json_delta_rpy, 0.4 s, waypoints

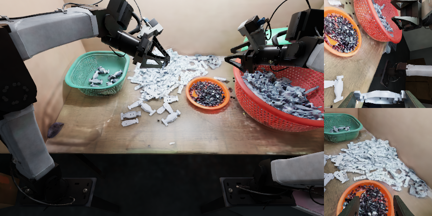R 380 -250 236, 63 67 -41, 77 -60 20, 46. L 340 -16 238, -14 -90 -42, -49 -30 82, 62. Camera -84 -11 549, 60 0 -80, 0 -100 0

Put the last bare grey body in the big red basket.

{"right": {"position": {"x": -75.5, "y": 106.5, "z": 6.8}, "rotation": {"roll": 2.0, "pitch": -15.7, "yaw": 30.0}, "grip": 0.50}, "left": {"position": {"x": -20.6, "y": -15.3, "z": -12.1}, "rotation": {"roll": -3.7, "pitch": 7.3, "yaw": -4.5}, "grip": 0.60}}
